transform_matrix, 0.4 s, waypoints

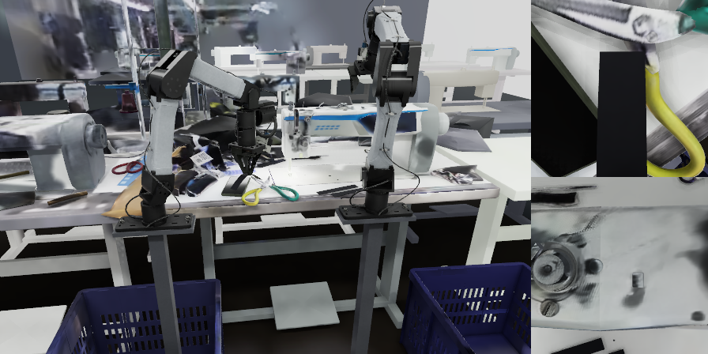R 272 -349 311, 48 0 -87, 2 -100 1, 85. L 176 47 81, -3 0 -100, -68 -73 2, 19. Camera -914 86 510, 92 -8 -38, -9 -100 -1
right matrix: 0.874 0.017 0.485 0.272 0.021 -1.000 -0.003 -0.349 0.485 0.012 -0.875 0.311; gripper: 0.085
left matrix: 0.735 -0.678 -0.028 0.176 -0.678 -0.735 0.000 0.047 -0.020 0.019 -1.000 0.081; gripper: 0.019

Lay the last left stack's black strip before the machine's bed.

right matrix: 0.874 0.017 0.485 0.272 0.020 -1.000 -0.003 -0.349 0.485 0.012 -0.874 0.311; gripper: 0.086
left matrix: 0.463 -0.886 -0.011 0.145 -0.884 -0.460 -0.082 -0.074 0.067 0.048 -0.997 0.069; gripper: 0.016
